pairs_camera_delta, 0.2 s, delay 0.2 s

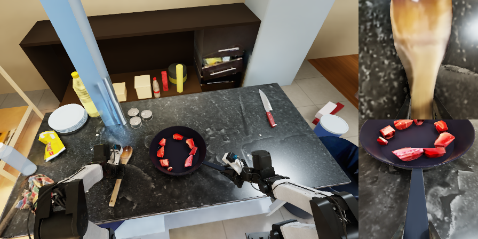R 198 224 851, -70 3 72, 53 -65 55, 25. L -279 247 917, 11 27 96, 99 3 -12, 26. Camera 867, -3 -65 -76

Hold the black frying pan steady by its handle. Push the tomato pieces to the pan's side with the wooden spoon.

R: position x=+0 y=+0 z=+0 grip=-25 | L: position x=-4 y=-6 z=+7 rotation rx=+2.5 ry=-1.0 rz=+0.7 grip=-26
